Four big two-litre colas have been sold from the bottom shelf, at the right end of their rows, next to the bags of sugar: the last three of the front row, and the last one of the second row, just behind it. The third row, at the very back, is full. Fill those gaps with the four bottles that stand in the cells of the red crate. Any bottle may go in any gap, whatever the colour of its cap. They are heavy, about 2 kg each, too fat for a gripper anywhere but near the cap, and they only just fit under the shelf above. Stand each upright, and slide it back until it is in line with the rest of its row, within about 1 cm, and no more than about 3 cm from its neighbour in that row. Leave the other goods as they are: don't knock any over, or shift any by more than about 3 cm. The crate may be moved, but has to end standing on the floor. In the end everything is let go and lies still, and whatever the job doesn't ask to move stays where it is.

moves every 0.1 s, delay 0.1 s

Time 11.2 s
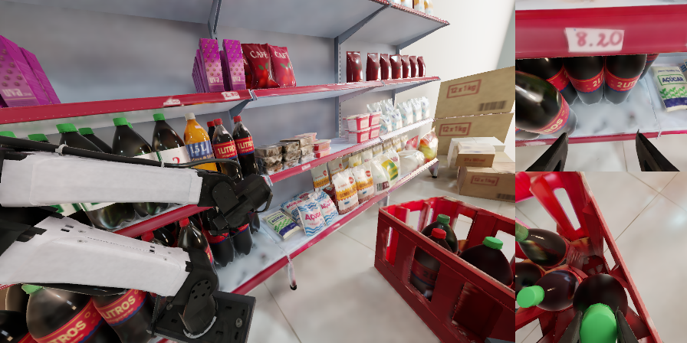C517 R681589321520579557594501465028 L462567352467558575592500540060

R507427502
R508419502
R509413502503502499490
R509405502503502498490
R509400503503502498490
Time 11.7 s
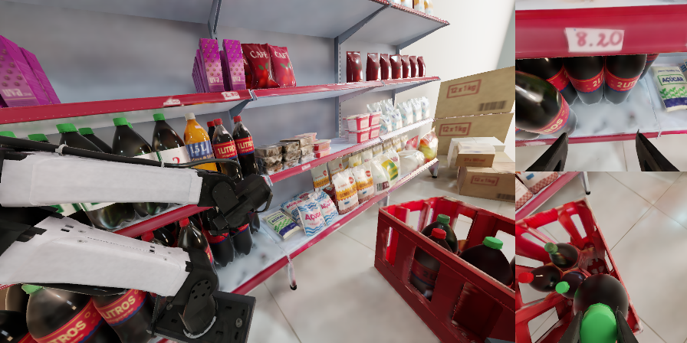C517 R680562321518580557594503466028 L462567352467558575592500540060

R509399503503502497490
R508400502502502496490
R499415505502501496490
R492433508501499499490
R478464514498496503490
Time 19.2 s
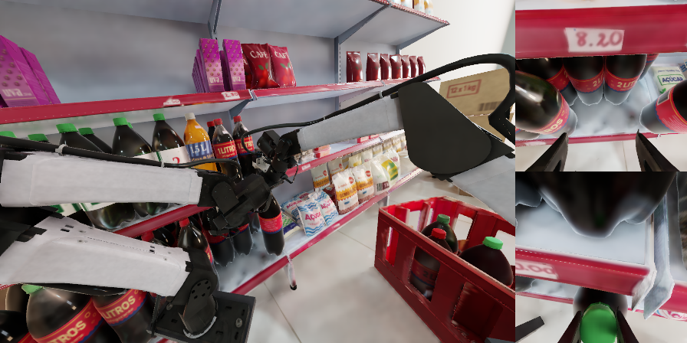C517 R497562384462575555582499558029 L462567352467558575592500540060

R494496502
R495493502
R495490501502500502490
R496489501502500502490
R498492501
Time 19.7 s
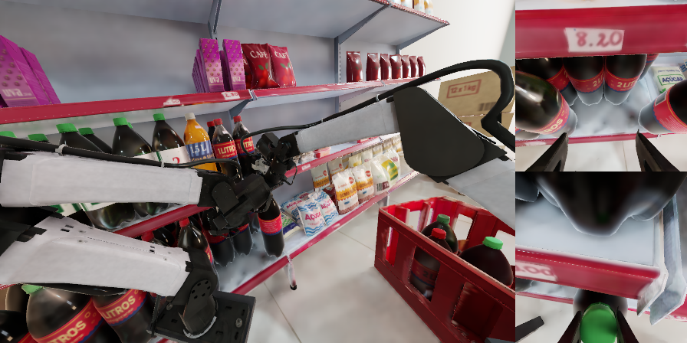C517 R496562384462574555582499558029 L462567352467558575592500540060

R500496501
hold
R502501500
R502501500
R503511499498500498490
R504522498496500497490
R503529498495500496490
R504536498494500495490
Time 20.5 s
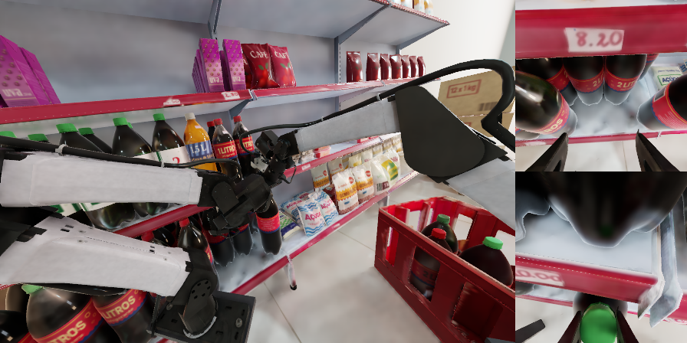C517 R495561385461573556582499558028 L462567352467558575592500540060

R503534498494500495490
R504529498495500496490
R504520498496500497490
R503516498496500497490
R503516498497500497490
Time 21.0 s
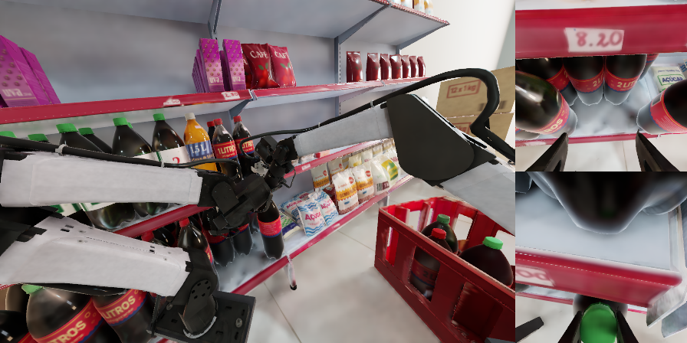C517 R496565384463575554582499558028 L462567352467558575592500540060

R503516498497500498490
R503516498497500498490
R502516498497500498490
R502515497497500498490
R505525494495500496490
R507535491492500493490
R510544487489499491490
R513552484487499489490
R513551484487499490490
R512551484488499490490
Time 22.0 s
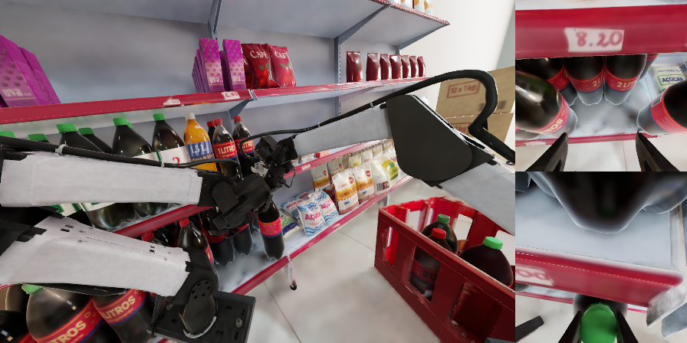C517 R496565384463576554582499558028 L462567352467558575592500540060

R512551483488499490490
R512551483488499490490
R512551484488499490490
R512551484488499490490
R512550484488499490490
R512549484488499490490
R511548485489499491490
R510546486490499491490
R505529493495500496517
R500512501500500500517
R501515499499500499515
R500511500
R505510493
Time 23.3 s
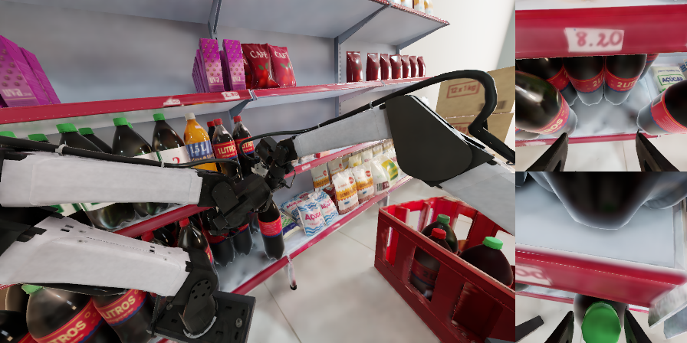C517 R496566384463576554582499558044 L462567352467558575592500540060

R509508487
R519500474
R526486466
R540482462501503501500 L507506502501500501500
R550485461502506501500 L514512505503500501500
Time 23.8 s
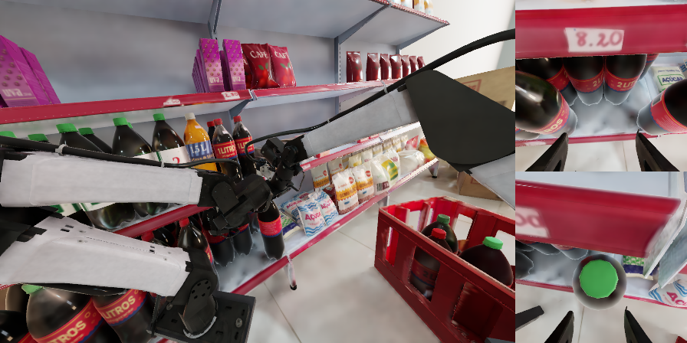C517 R504564375464577553582499558044 L463567352468558575592499540060

R567502466502511500500 L529528510506500503500
R579516473501515499500 L538540514509499506500
R590525480500518498500 L544548516511498508500
R592527482500519498500 L546548518513497507500
R590525480501519499500 L550546523517498503500
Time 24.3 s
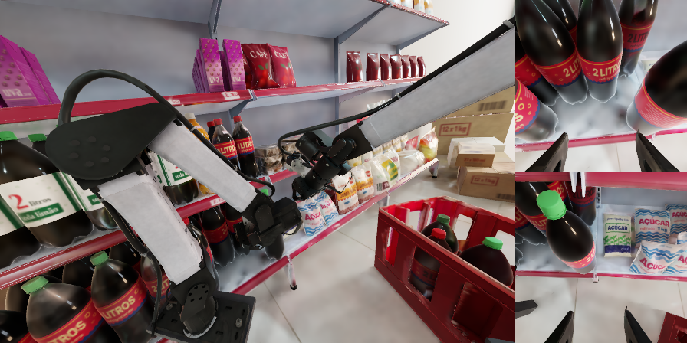C517 R533564362471573562590498544044 L480587357464550579592506538060

R589524478502519499500 L552547525519498502500
R589524477501518499500 L541555521514499502500
R589525476501518499500 L534562520510499500500
R587526476501517499500 L523565517506499500500
R585527474500515499500 L516569515503500502500
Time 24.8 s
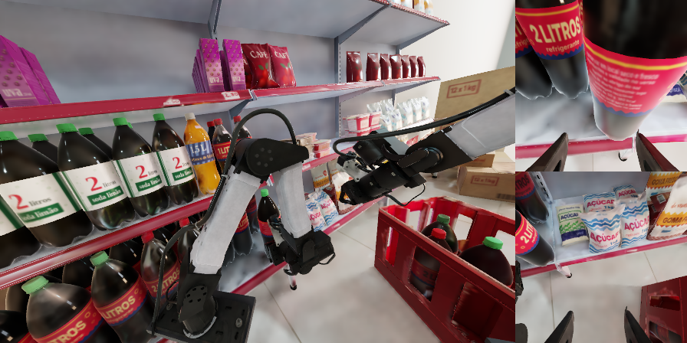C517 R570569354489569572598498517044 L498614365464539585592499539060

R583528473500514499500 L510561512502500503500
R580528473500512499500 L505552511501500505500
R577528472499511499500 L503535509501499504500
R575528471499509500500 L501524507501499503500
R572528471499508501500 L499512505501499503500
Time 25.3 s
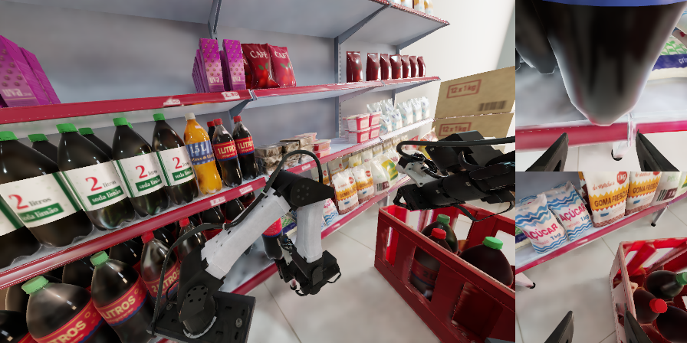C517 R609575345511565575599497488044 L502634368464538585592499539060

R570528471500508501500 L497506504501500503500
R567529472499507502500 L497503503501500503500
R565534471498506503500 L495503503501500503500
R559537473499507503500 L494503502501499503500
R555537478500508503500 L493503502501499504500
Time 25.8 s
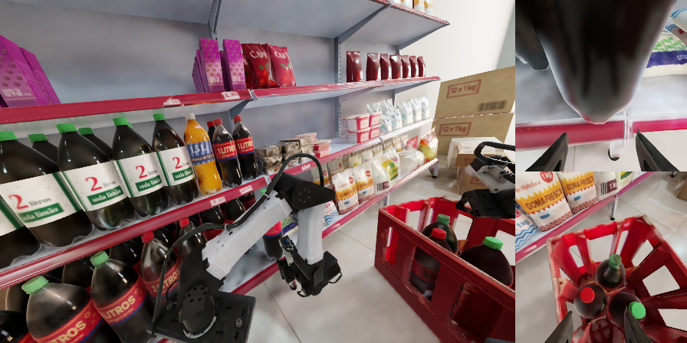C517 R641580336527562574594498467044 L503635369465538586592498538060

R537544484500503504500 L495502501501499503500
R524550489499499504500 L498500501
R508544495499496503500
R498536497498495503500
R494521498499495502500
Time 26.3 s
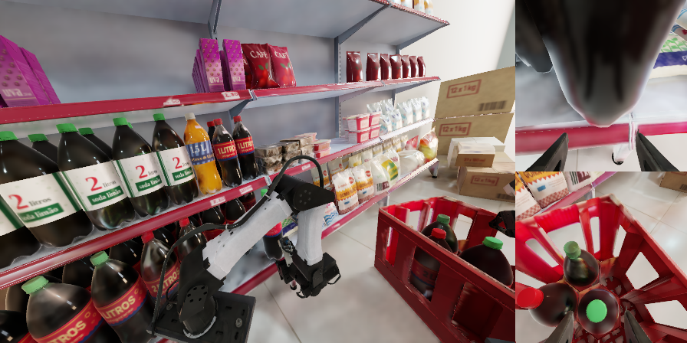C517 R657596331532561572592500460044 L502636369464536586592500539060

R494513498499497502500
R495508498
R495508498
R495508498
R495508498
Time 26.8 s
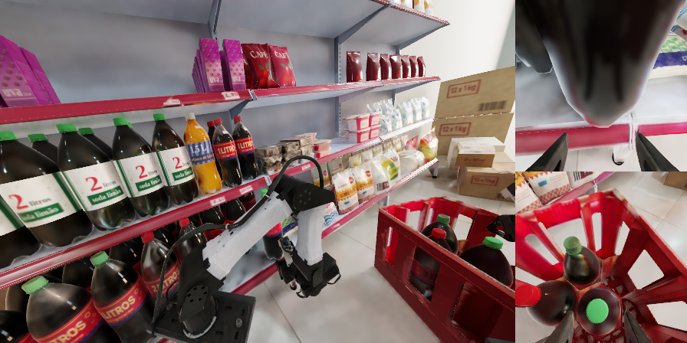C517 R657597331531561573592500461044 L502636369463536586592500539060

R495508497
R496506497
R497504497
R497503498
R497503498
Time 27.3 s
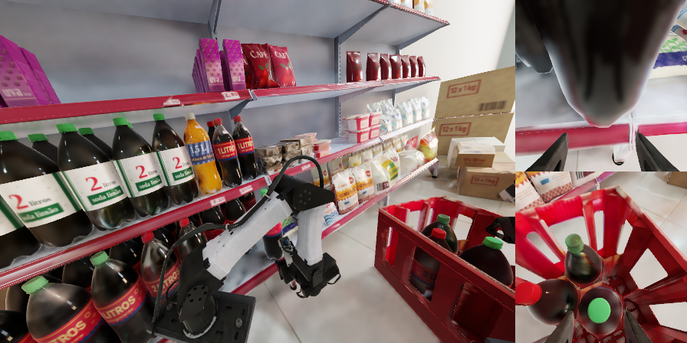C517 R656598331529562573593500463044 L502636369463536586592500539060

R498503498
R498503498
R498502498
R498501498
hold
hold
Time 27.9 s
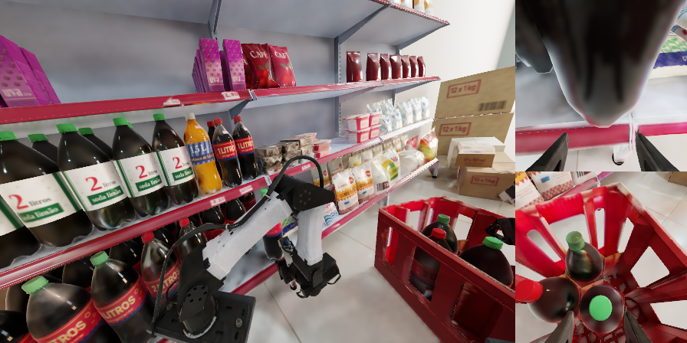C517 R655599330529563573593501463044 L502636369463536586592500539060

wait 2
R501505501 L498502502
R502511502 L495504504
R501524503 L491506508
R501532505 L487506509499501504500
R502532506 L486504507498502507500
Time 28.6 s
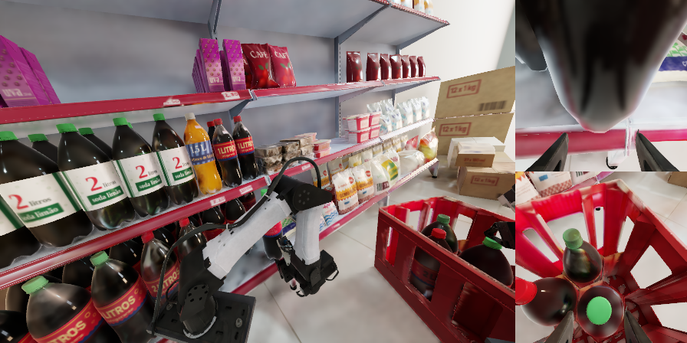C517 R656605331529562573593501463044 L501637373464536586591493541060

R504528509 L488502506497502508500
R507516511 L492499505498502507500
R506511510 L493498506498502506500
R505504509 L492499506498502506500
R505501508 L492498508499501505500
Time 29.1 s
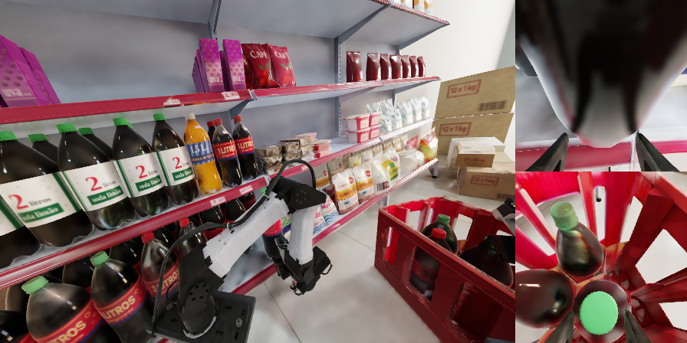C517 R656614331528563572593502463044 L500638376465535587592496539060

R505499508 L492498507499500505500
R505499507 L492498505498500505500
R505499507 L493498503499500504500
R504500505 L493498503499499503500
R502500503 L493498502
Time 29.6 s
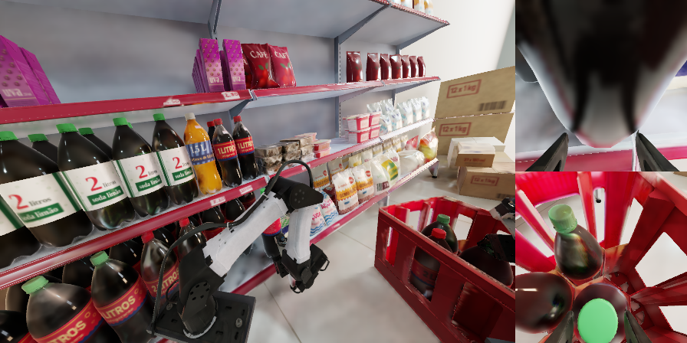C517 R657613333529563573593501463044 L499637377464534587592499538060

L494498502
L494498502
L494498502
L494498502
L495498501
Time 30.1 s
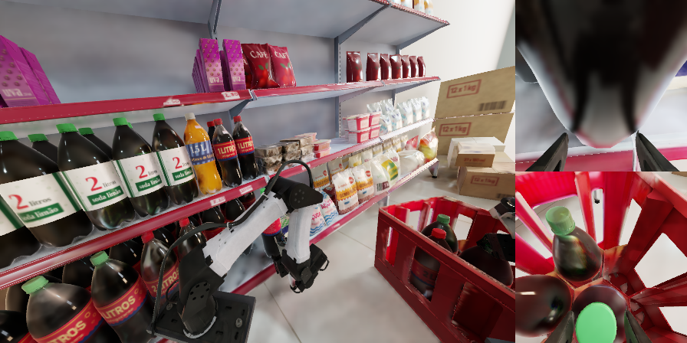C517 R657614333529563572592501462044 L499637377464534587592499538060

L495498501
L496498501
R500500500500499500460 L495498503
R500500500500499500460 L494498504
R504486505502500498471 L493498508
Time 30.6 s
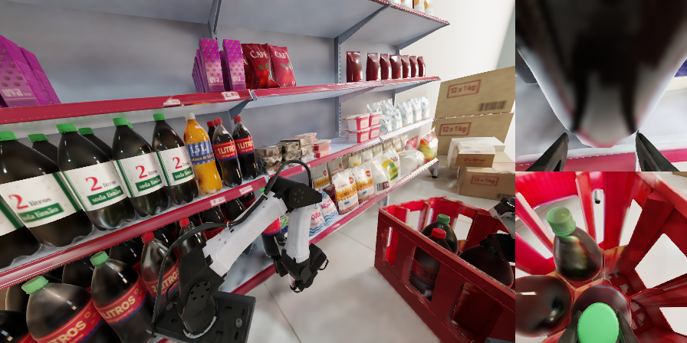C517 R657613333529562573593501462029 L498637378464535586592500539060

R507473510504500497472 L492498510
R507473510504500497472 L490499513
R507474509506500497490 L489500515500501503500
R508474510507499496490 L488501515500501504500
R507474510507499496490 L488502515499502506500
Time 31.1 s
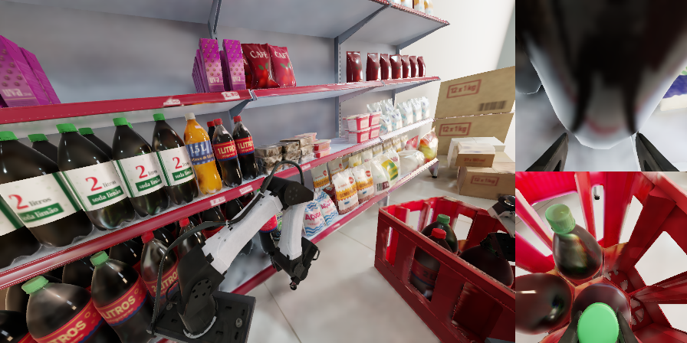C517 R657613333529565570592501462028 L495636385463533587591495540060

R508474510507499496490 L488502514498502506500
R508474510507499496490 L488503514498502506500
R507474510508499496490 L489503515498502505500
R507475511508499496490 L489504515498502504500
R506476511508498496490 L490504516498502504500
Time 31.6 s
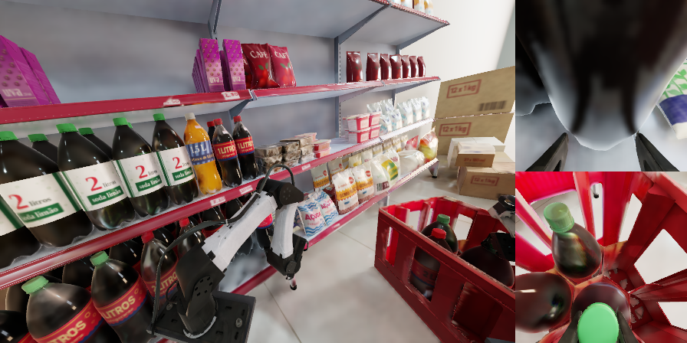C517 R657613332529566569592501461028 L490636392463532587592498540060

R506476512508497496490 L491504517498502503500
R506477513508497495490 L492503518498501503500
R506479513508497496490 L494503519
R504482510507497496490 L496503517
R503485507505497496490 L498503515501502500500
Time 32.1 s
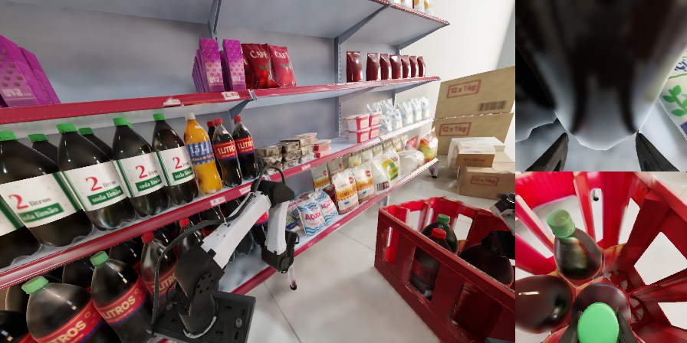C517 R657611333529564571592502460028 L485636398461532586591501541060

R502489505504497497490 L501503511
R502490505504498497490 L503503508
R502491506504497497490 L505502506500503499500
R502491506503497497490 L505502505500503498500
R503492506503497497490 L506502505500502498500
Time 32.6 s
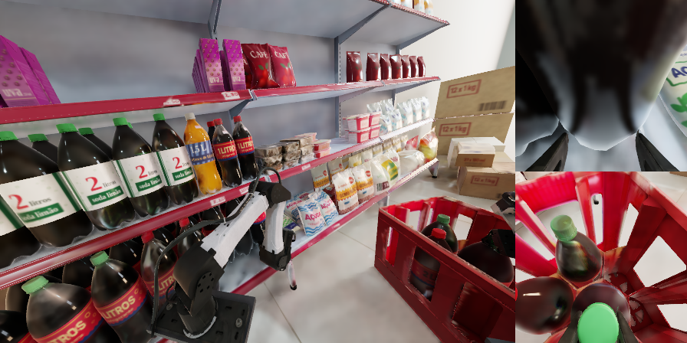C517 R657610333530563572592502461028 L484637400461531586591503541060

R503491506503498497490 L506502504500502498500
R502492506503498497490 L506502504501502498500
R502492506503498497490 L506502504501502498500
R502494505502498498490 L506502504501502498500
R502496503 L506502504500502498500
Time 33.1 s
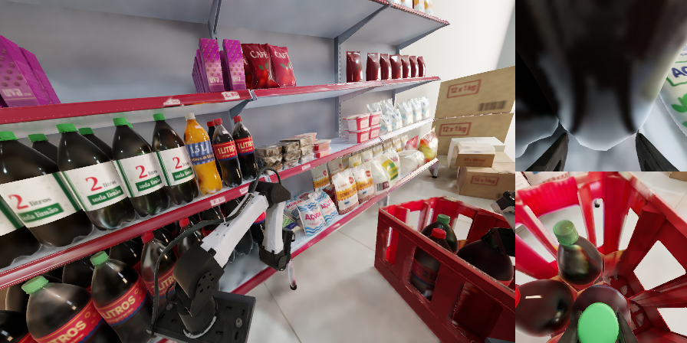C517 R657609334529561573592501462029 L484637400461531587591503540060

R502498502 L506502504500502498500
R502499502 L506501504501502497500
R502500501 L506501504501502497500
R502500501 L506501504500502498500
R503497501 L509501497500502497500
R503493502 L513500491500502497500
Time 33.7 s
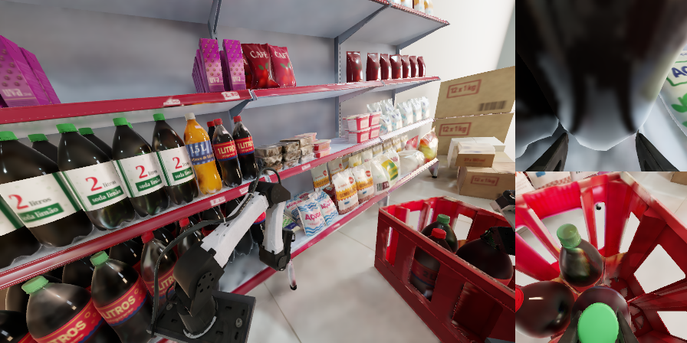C517 R657608334529561574593501463029 L484637400461531587591503540060

R503484502 L521497474499503497500
R504477502 L529493458500503497500
R505465502 L538484449502503494500
R505458503501501499490 L544476450506502490500
R506446503 L545463453509501486500
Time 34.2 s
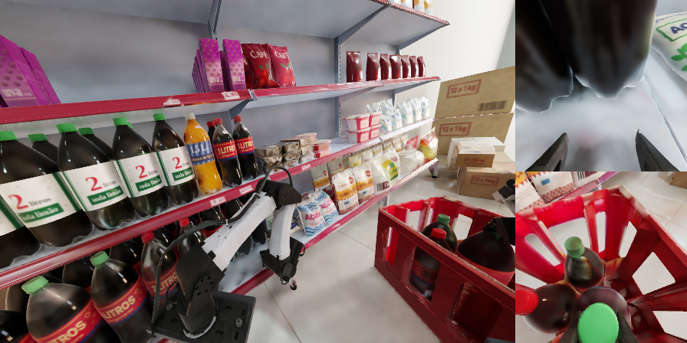C517 R657597334528562574593501464028 L488640383461539584592517535060

R508437505503501498490 L543457453510500484500
R510425507504502498490 L536438463511501482500
R511417508504502498490 L531423473512504479500
R513406509504502498490 L522412485510506481500
R513398509505502498490 L515409490507508487500
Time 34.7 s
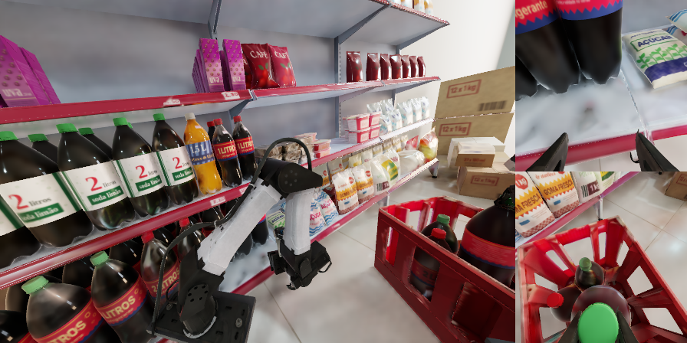C517 R655571332528563573593500464028 L497617368468538587595507532060

R512390510505502497490 L510410491504509493500
R513384509506502497490 L508411490501511498500
R511383509506502495490 L508412490501512498500
R508383510507501494490 L508414489500513498500
R494396510506499493490 L506417488499514499500
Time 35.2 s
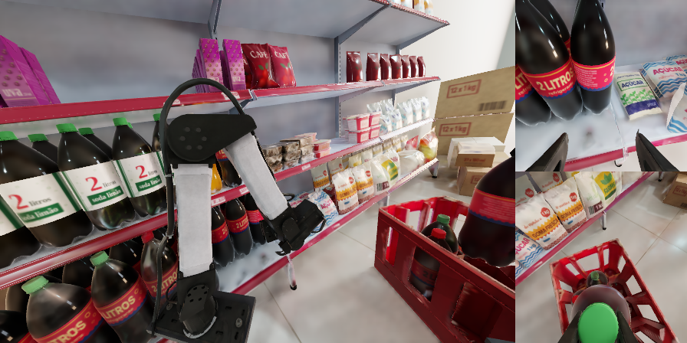C517 R654534333525564573594504465028 L496579367476536590597501525060

R481411510505497494490 L505419487498515499500
R460437511504494496490 L505417488499518497500
R444458511502491499490 L506413489500521496500
R428477511501489501490 L502412488500524497500
R421487512501489502490 L499414488499525500500
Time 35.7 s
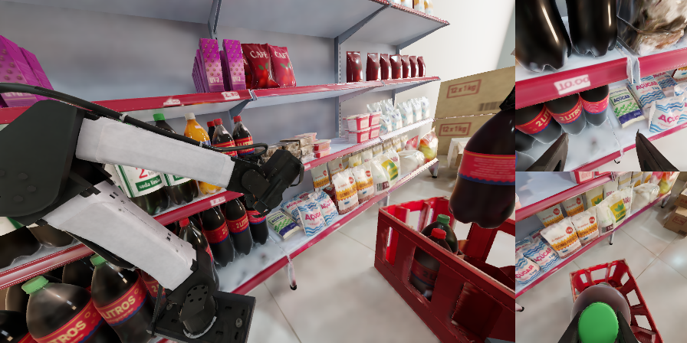C517 R638513336520559578597498477028 L492549363490537592599500511060

R420492513502491500490 L496415488499525501500
R424500512501494499490 L495415487499525500500
R433512513499498499490 L495415485499526500500
R442521515496502498490 L496414484500527499500
R450526518496506496490 L498416484500528498500
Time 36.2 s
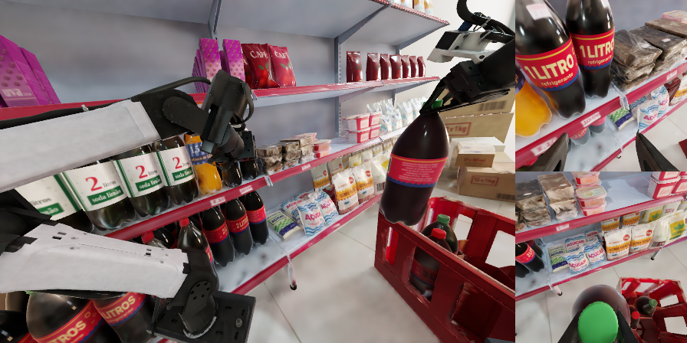C517 R590510338487555583599502515028 L482510360510539592599502488060

R456524521497509494490 L499418483500529498500
R458520525500510493490 L504429483501528498500
R458518530501510492490 L512440484501528498500
R455519533502510492490 L518460486500526499500
R452521533502509492490 L520470487501523498500
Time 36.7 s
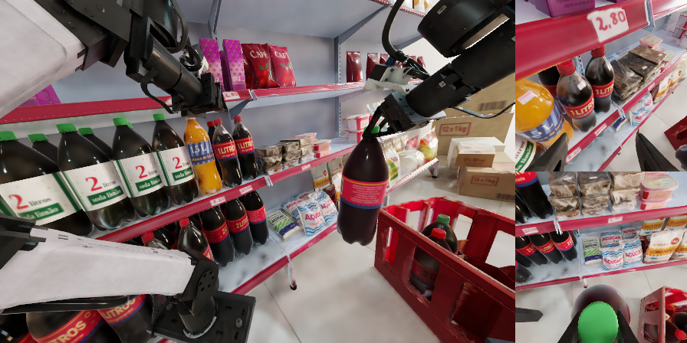C517 R559517339470556577594504534029 L473482358525539589596501472060

R448523531502507492490 L521482487501519498500
R445522531503506493490 L519488488502515498500
R443518530504505494490 L515491489502511498500
R441511531506505495490 L512492491502509497500
R439502533508505496490 L510492491502508497500
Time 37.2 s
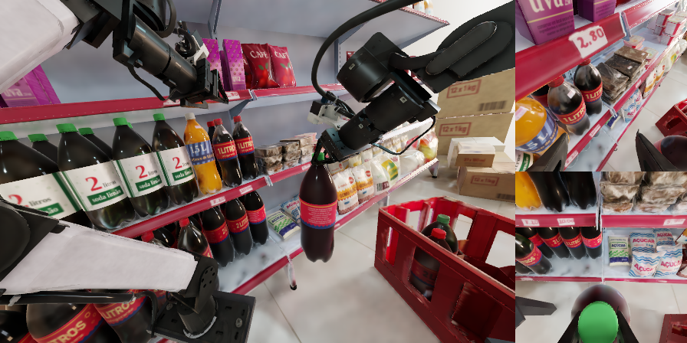C517 R528531341457561567586504551029 L476480356534540585593502462060

R435492535510504498490 L510492491502507497500
R431484536512502501490 L507492493502505498500
R427480535513501503490 L504494494501503498500
R425480533513499503490 L503496496
R424485531512498502490 L502499498
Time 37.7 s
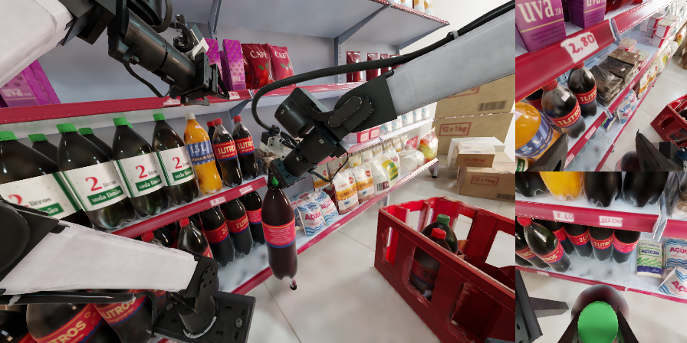C517 R497540345446562558576505565029 L478478355539538584591500458060

R429490528510498501490
R434494527510498500490
R446493525509500500490
R456490525509502500490
R471485524510505500490
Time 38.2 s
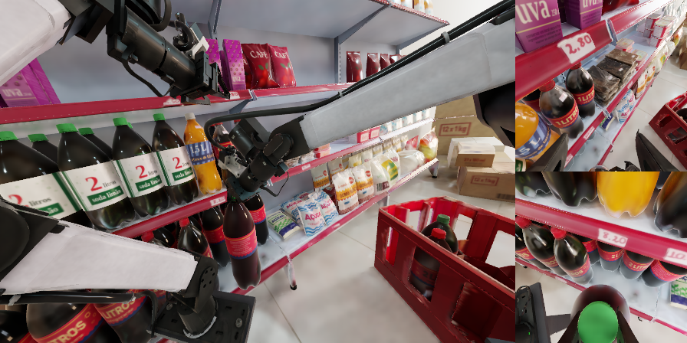C517 R469549348437563545562506578029 L478478355540538584590500457060

R481480524511507501490
R491473525511509501490
R498468525512511502490
R500465525512511503490
R501465525512512503490
